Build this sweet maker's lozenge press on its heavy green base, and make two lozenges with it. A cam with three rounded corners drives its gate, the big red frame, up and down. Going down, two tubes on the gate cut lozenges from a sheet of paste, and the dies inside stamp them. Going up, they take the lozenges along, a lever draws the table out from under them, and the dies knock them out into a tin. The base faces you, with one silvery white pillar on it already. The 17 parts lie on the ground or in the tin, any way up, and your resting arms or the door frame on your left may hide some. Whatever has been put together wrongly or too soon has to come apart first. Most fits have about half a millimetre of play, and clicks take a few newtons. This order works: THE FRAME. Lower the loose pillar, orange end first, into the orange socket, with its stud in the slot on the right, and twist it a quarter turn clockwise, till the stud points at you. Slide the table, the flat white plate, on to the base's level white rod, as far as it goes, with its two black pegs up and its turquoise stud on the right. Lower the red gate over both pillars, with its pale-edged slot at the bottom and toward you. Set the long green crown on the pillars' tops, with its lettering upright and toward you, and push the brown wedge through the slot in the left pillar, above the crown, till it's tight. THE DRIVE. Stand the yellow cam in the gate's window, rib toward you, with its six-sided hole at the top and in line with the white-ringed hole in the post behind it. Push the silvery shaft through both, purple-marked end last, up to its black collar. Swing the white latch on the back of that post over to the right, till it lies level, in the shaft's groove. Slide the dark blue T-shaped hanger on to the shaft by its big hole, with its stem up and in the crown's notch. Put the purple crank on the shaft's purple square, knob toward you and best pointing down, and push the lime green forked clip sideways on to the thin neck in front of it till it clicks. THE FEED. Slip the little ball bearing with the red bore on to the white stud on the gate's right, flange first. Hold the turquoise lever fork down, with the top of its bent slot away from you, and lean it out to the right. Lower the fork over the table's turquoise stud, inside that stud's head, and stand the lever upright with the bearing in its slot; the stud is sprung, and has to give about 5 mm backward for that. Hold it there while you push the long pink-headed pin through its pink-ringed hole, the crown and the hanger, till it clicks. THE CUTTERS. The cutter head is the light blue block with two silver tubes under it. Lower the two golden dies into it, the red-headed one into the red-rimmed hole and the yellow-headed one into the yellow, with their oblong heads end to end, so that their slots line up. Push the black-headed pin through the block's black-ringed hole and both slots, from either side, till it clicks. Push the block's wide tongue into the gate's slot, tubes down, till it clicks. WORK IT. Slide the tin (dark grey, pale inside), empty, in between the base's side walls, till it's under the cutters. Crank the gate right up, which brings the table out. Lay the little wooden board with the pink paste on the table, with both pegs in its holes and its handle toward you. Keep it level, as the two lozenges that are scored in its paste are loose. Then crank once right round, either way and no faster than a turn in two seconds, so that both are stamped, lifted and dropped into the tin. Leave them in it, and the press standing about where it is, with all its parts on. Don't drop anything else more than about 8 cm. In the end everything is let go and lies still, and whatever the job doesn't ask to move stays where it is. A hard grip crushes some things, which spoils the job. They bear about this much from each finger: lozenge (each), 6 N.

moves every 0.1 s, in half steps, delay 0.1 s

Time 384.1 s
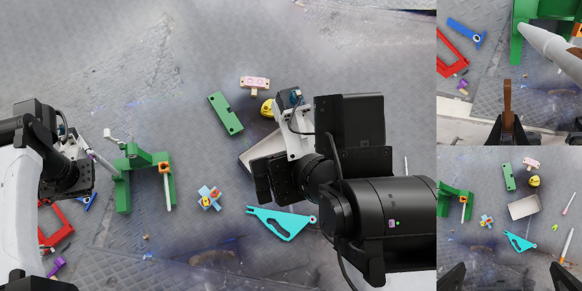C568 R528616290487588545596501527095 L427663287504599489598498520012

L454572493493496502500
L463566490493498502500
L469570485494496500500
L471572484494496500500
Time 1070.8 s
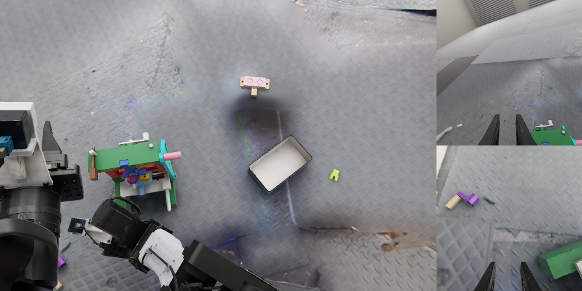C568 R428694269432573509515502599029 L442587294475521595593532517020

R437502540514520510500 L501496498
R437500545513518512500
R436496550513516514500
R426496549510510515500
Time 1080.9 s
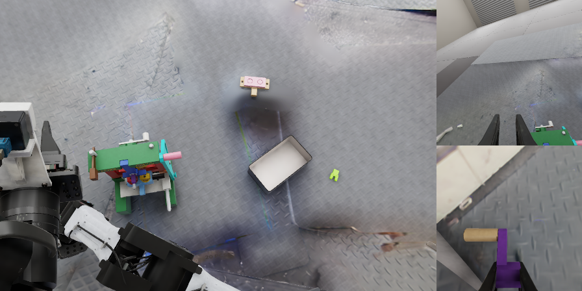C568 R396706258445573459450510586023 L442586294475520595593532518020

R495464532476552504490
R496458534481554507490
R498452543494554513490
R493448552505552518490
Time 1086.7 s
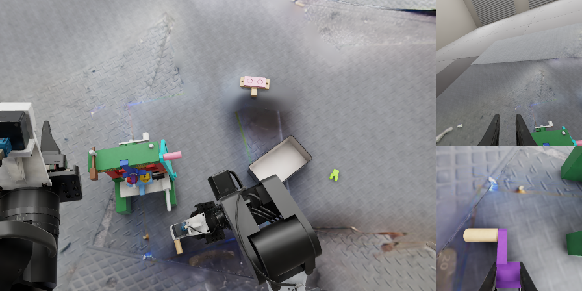C568 R479713271431570481470497595023 L442586294475520595593532518020

R503514505
R502514509
R502514509
R502510509
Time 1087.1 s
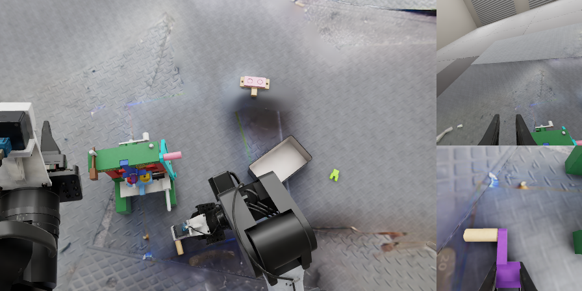C568 R480715271432570480471498596023 L442586294475520595593532518020

R500506508
R499502510
R499500510
R500502508
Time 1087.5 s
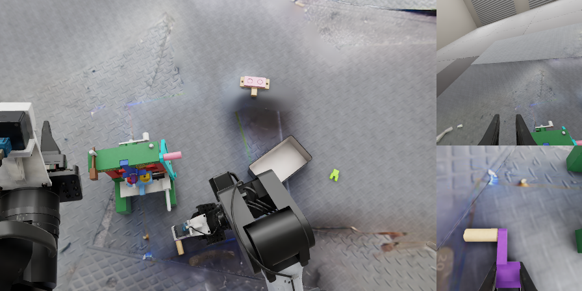C568 R480716271432570480471498596023 L442586294475520595593532518020

R500500508
R500500508
R500500506
R501502504
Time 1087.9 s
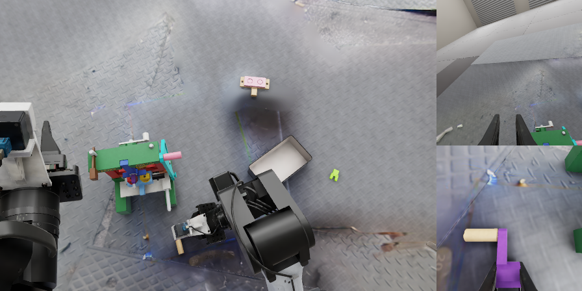C568 R480716271431570481471497596023 L442586294475520595593532518020

hold
R502502501501500498515
R502502501499500498515
R502502501499500498513
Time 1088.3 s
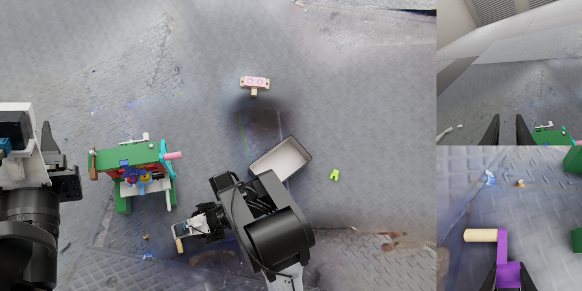C568 R479716272431570482471497596029 L442586294475520595593532518020

hold
R504504495
R504504495
R504502495
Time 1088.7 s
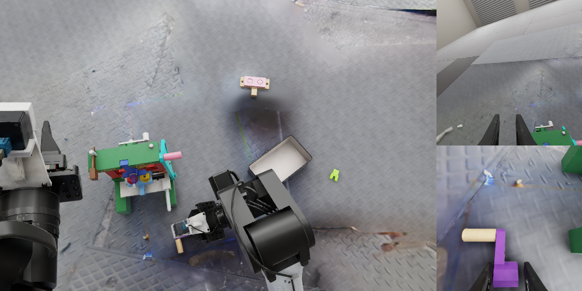C568 R479716272431570482471497596036 L442586294475520595593532518020

R501502496
R501500498504500487500
R501500498509502476500
R502498501514502465500
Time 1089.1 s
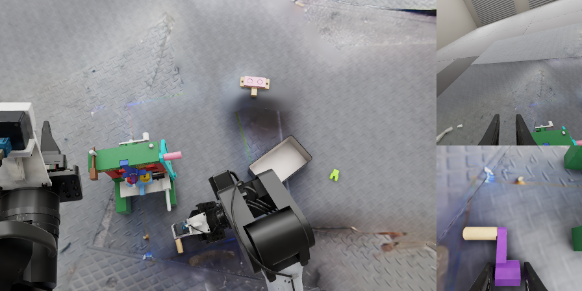C568 R480716272433572482471498596036 L442586294475520595593532518020

R504498501516504457500
R507498504517506455500
R509496505517508455500
R510496507512508466500
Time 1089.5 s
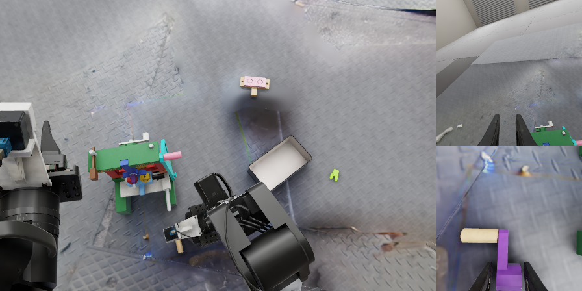C568 R479716271448585487469496595036 L442586294475520595593532518020

R510496507509506477500
R507494510505506489500
R506494508506504493500
R504494507506504493500
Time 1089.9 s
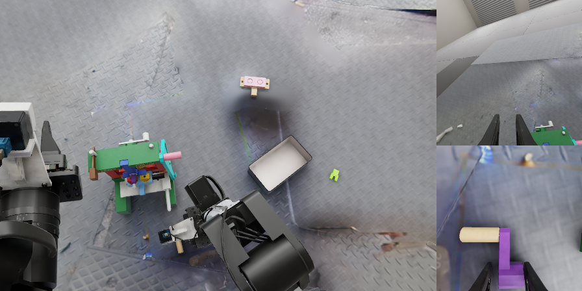C568 R480716271456589489470497595036 L442586294475520595593532518020

R504494507505502495500
R502494507
R497494503
R496494501
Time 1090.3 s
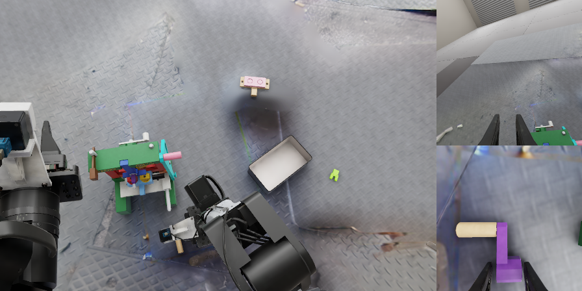C568 R482716272460591492472496596036 L442586294475520595593532518020

R494494500
R492496498
R492498498
R495498496
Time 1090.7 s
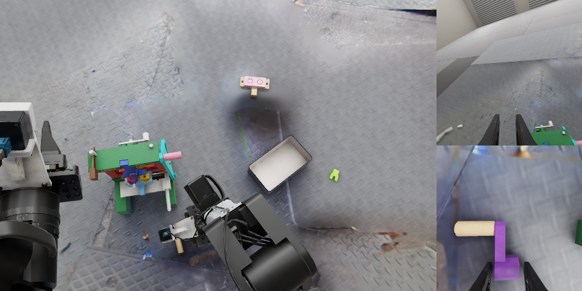C568 R482716273460591493472495596036 L442586294475520595593532518020

R494498498
R496498499
R497498497
R497498497
hold
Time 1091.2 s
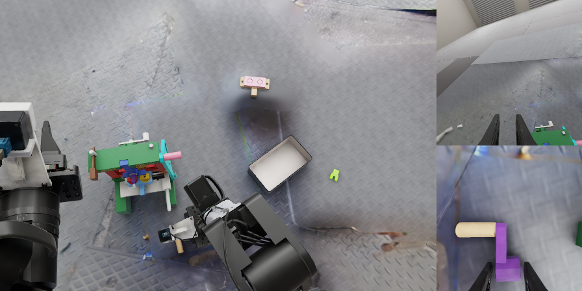C568 R481716272460591492471496596036 L442586294475520595593532518020

hold
hold
hold
hold
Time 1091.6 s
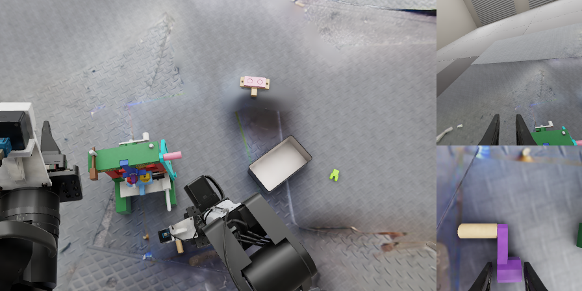C568 R481716272459591492471496596036 L442586294475520595593532518020

R498500499500500500491
R494502498500500500491
R494502498500500500495
R496502501
R498502501
